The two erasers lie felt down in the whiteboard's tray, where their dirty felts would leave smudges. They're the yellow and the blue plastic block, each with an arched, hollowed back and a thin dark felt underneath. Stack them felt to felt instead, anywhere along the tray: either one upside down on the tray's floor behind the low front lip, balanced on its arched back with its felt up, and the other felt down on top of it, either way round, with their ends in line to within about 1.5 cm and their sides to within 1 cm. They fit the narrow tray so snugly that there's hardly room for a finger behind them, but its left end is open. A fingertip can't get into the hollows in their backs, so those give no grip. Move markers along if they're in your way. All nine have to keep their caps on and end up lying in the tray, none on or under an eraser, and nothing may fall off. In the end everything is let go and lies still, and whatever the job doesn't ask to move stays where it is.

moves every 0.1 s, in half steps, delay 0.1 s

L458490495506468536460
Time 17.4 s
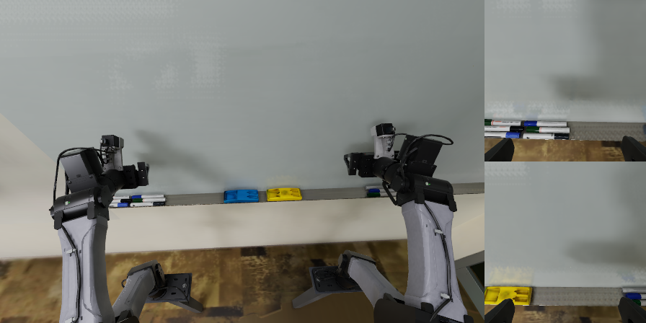C551 R591627359496553584600500505092 L413629349496556583600499506092

L416482490512438571460
L467502488515448582460
L520512489517466578472
L584528496515494567482
L609538502514506559500
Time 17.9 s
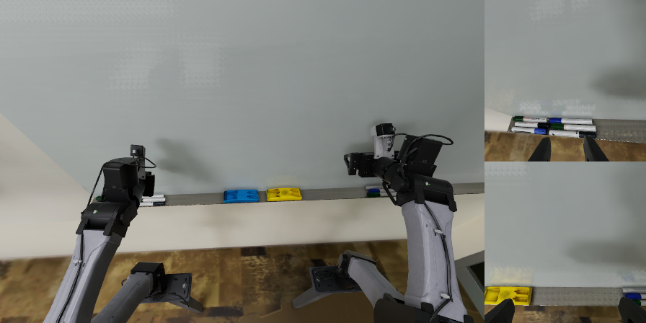C551 R591627359496553584600500505092 L419638348471550581593535511028

L625550505511516553500
L639558507508522548500
L643578508498526550500
L648590502493528552500
L640590497492528558500
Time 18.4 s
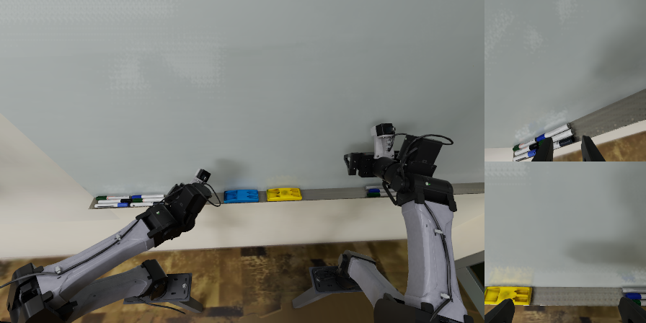C551 R591627359496553584600500505092 L449654348478545586575564486026

L639590495492530560500
L649568509502530559500
L666546526515532555500
L652548538524530553500
L629560542530528554500
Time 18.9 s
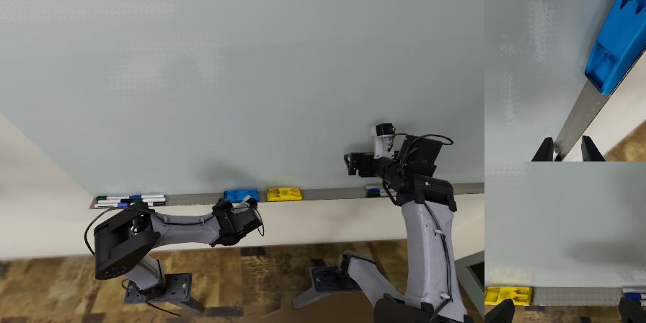C551 R591627359496553584600500505092 L482681347480547586529587460026

L576566529521518544500
L542562515510512536500
L520530503505504519500
L508508499503498509500
L504494499506498503500
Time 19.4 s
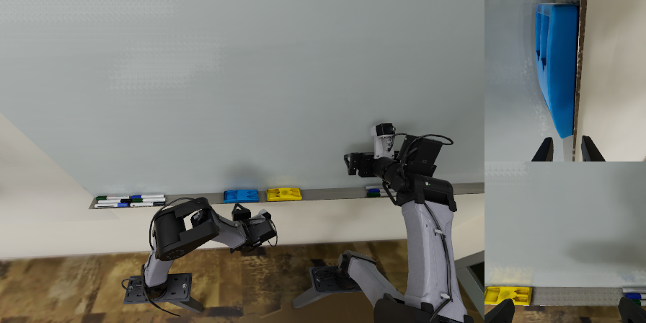C551 R591627359496553584600500505092 L493698350480540589502591459026

L502494498505498505500
L498496498505498505500
L498496498505498507500
L496496497505498507500
L496496497503498507500
L498496500503498507500
L498496500503498505500
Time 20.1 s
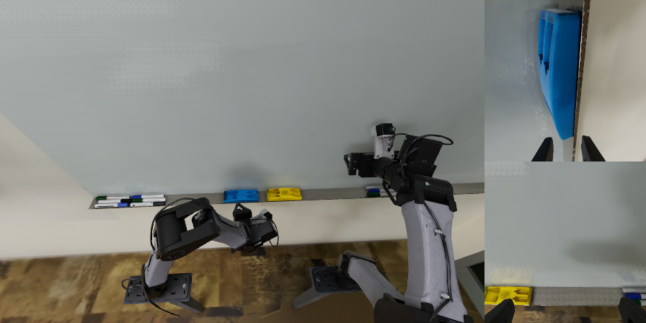C551 R591627359496553584600500505092 L494698350480539590503592460026

L498496500
hold
hold
hold
hold
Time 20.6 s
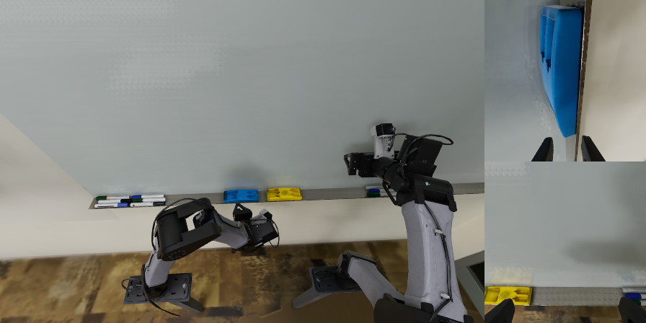C551 R591627359496553584600500505092 L494697350478538590501592462026

hold
L507508507
L512514512
L513520516
L511518518
L513514518
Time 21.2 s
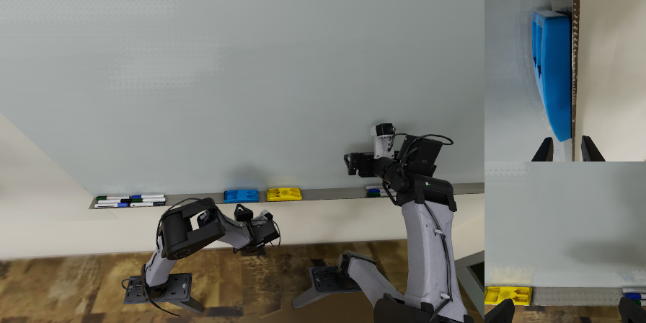C551 R591627359496553584600500505092 L495700350478538590499592461026

L515510519
L515510521499500496500
L513512520
L509508520
L503508517
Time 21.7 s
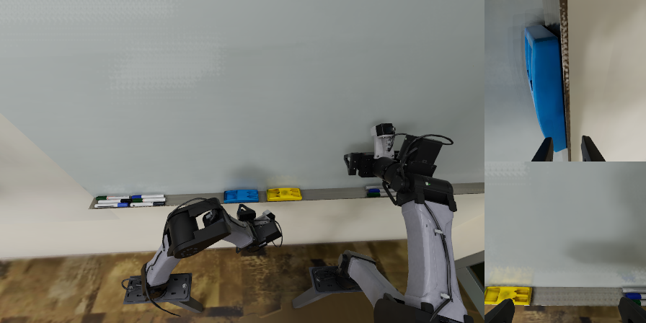C551 R591627359496553584600500505092 L497702351478538590499592461026

L500506512
L502504512
L500504512
L500504512
L500504510
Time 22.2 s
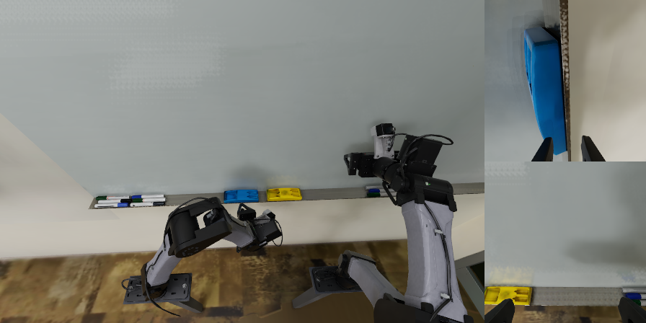C551 R591627359496553584600500505092 L497702352478537590499592462026

L501506504
L502506500
L502506498
L498506498
L498504498
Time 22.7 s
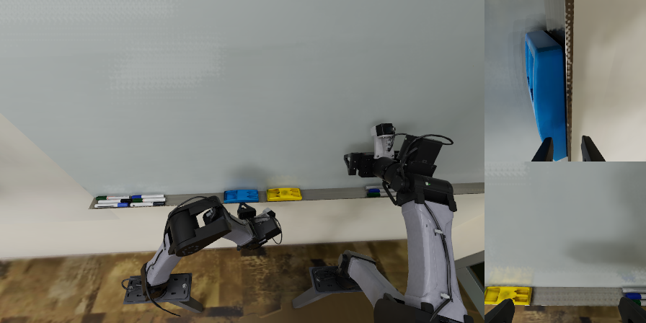C551 R591627359496553584600500505092 L498702353479538590501592461026

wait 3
L498500502
L497500504
L497500508
L496500510
L498500512
L498502510498502500500
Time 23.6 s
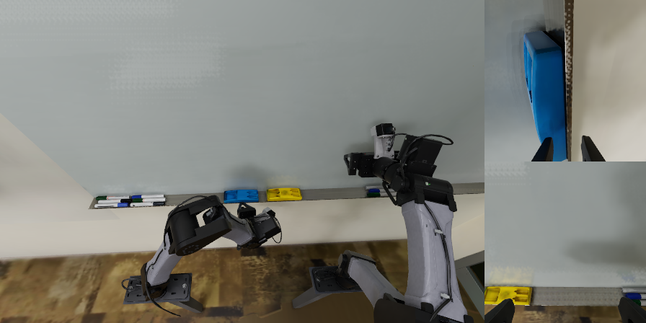C551 R591627359496553584600500505092 L498702354479539590501592461026

L498502510
L498502510
L496502510
L496500510
L496502510
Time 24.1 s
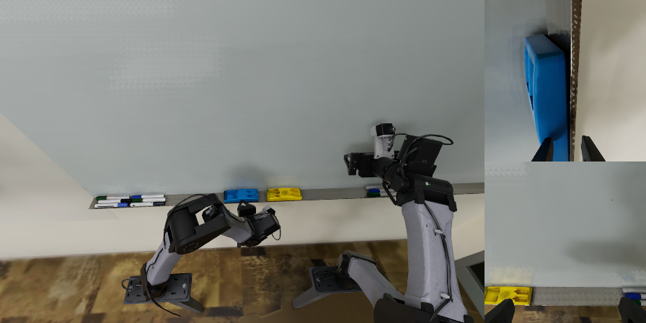C551 R591627359496553584600500505092 L498702356479539590501592460026

L496502510
L494502511498500500500
L494502513
L500500500500500500500
hold
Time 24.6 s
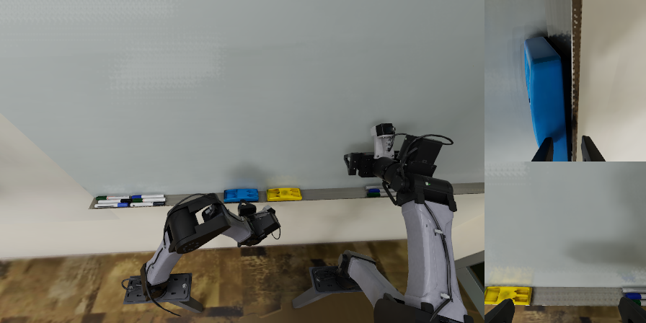C551 R591627359496553584600500505092 L498702357480539590499591460026

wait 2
L499498504
L499496508
L498490510506498501500
L500482512510498502500
L500476514514496500500
L499468518518494501500
L499462520523494498500
L500454522525492498500
